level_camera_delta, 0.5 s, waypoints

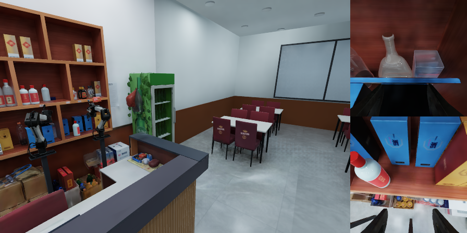R -1165 545 2158, -62 67 40, 57 3 82, 62. L -1552 515 1869, -74 30 61, 63 -2 78, 62. Camera 786, 0 24 97, 100 0 0

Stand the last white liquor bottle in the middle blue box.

R506470507508503505501 L486481509499502502499
